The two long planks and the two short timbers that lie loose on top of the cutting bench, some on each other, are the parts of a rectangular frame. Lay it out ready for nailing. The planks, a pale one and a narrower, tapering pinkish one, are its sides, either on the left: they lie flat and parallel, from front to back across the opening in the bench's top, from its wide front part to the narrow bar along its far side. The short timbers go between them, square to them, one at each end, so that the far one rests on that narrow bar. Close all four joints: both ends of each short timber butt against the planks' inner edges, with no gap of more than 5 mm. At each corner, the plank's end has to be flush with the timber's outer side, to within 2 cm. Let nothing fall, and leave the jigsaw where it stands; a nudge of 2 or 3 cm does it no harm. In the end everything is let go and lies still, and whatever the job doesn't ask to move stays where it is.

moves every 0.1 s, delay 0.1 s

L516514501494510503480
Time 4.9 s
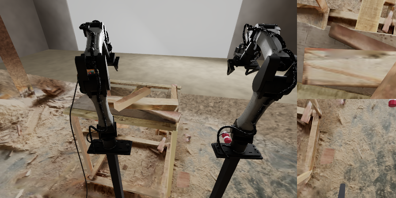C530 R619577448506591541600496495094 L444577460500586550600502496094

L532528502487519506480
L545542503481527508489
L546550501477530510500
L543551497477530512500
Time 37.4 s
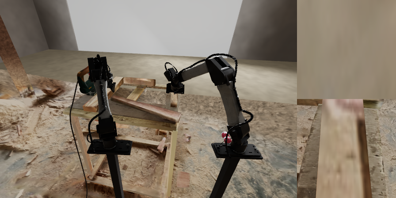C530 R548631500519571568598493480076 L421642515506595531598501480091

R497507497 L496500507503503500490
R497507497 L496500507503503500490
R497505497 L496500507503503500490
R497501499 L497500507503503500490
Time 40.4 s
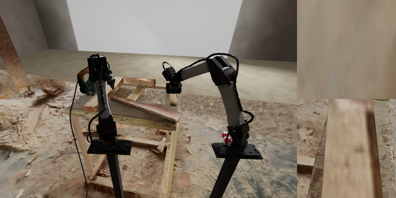C530 R540624495512571569599493491044 L421630517506595532598501478094

R436431481513471509490 L524439491512504494500
R429444473511466508490 L531426491519507492500
R423452469510463509490 L538410493529510491500
R420454466510461510490 L542402499537512490500
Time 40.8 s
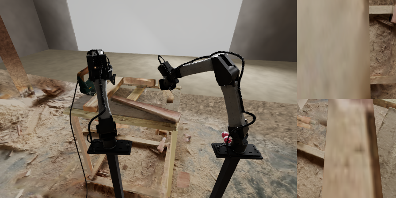C530 R521617485490571570598494520044 L428618511515592536597494475094

R421454466510461511490 L543405503541514490500
R421452466511461512490 L544409506542515490500
R420450467511462513490 L540416508540515491500
R418449467511462514490 L538419508539514491500
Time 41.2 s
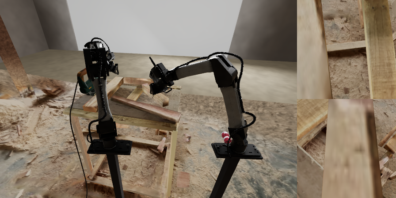C530 R502617470466573559584495554044 L440596509530575559593492463094

R415451468510462515490 L530430508533511493500
R416462466509462514490 L524441506527509495500
R420474464507463511490 L516453505521506497500
R423479462506464510490 L511463503516504498500
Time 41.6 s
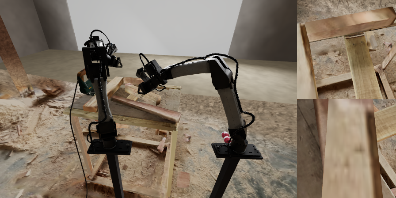C530 R483611461446569548565498576044 L446585511539561569589494454094

R424475463506466511490 L508469501513502499500
R427471465506467513490 L507470501512501500500
R435471472507472515490 L506471500511501500500
R444475479507477516490 L506470500511501500500
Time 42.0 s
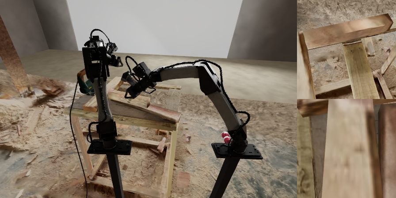C530 R460612449432567529537499593044 L447583511541558570588495453094

R458487488506484514490 L505472500510501501500
R467494494505488513490 L503480501508500501500
R476503497504491511490 L501491502504500501500
R479506499504493511490 L500501503
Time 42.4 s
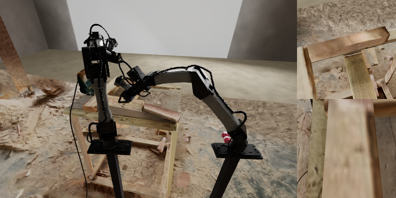C530 R455619445431569522529499596044 L449575511542551575587500452094

R476500500504493512490 L499505502
R472496501504494512490 L499505502
R469494502504494512490 L498506501
R467488502504494512490 L498505501
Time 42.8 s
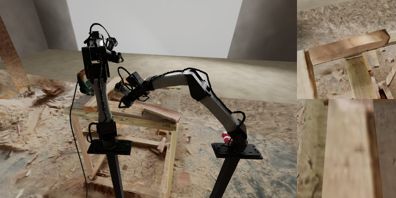C530 R453629446433571520529500596044 L449574511542551576587500452094

R470485501504494512490 L499505501
R476493498502494508490 L499505501
R484500496501495505490 L498505501
R488506496500495503490 L499505501
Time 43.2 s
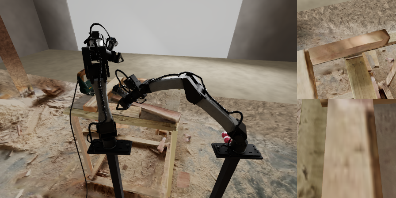C530 R450630447432570521528499596044 L449574511542551576587500452094

R489506495500495504490 L499505501
R489505495500495504490 L499505501
R490505495500495504490 L499505501
R490505495500495504490 L499505501
R489505495500495504490 L499504501
R489506495500495504490 L499503501
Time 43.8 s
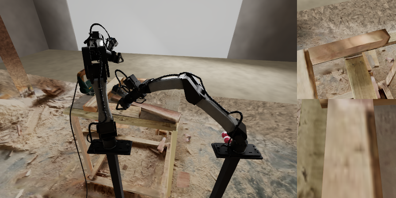C530 R450630447432570521528499596044 L449575511542551575587500452094

R490505495500495504490 L499502500
R491505495500496503490
R491505495500496503490
R492505495500496503490
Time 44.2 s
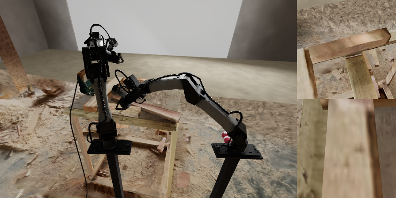C530 R449630447431569520527499596044 L449576512541551575588500452094

R493505495499497502490
R494505495499497502490
R494505495499497502490
R494505496499497502490
R494505495499497502490
R493482494502496506490
R492461493505496510490
R491459491505495510490
R490458488505494510490
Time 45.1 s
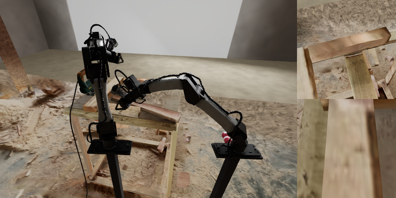C530 R448630447430569520527499596043 L449576511541552575588499452094

R488459489504494510490
R486460489504494510490
R486470490503495508490
R486481495502497506490
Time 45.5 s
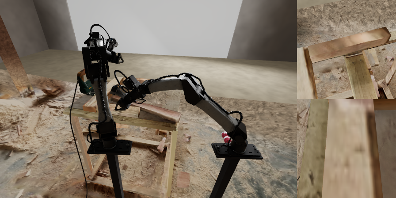C530 R448630444430569518524499597043 L449576511541552575588499452094

R491493497501498502490
R495505496500498499490
R500503497500499500490
R503501498
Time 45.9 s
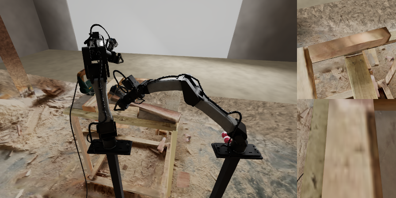C530 R447630445430569518523499597043 L449576511541552575588499452094

R503502498500500500533
R503502498500500500533
R503502498500500499529
R504498500
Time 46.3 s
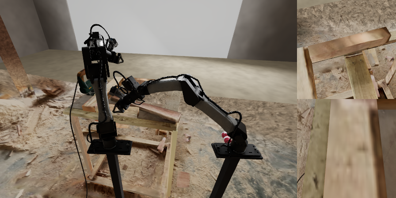C530 R446631443429568517522499597075 L449576511541552575588499452094

R505498501
R505498502
R505498502
R508483502
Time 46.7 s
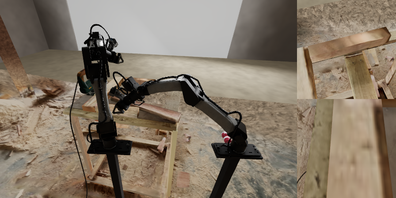C530 R446632443429569516522500598075 L449576511541552575588499452094

R511468501
R521460504500503501500
R530452507501504502500
R542452513502508504500
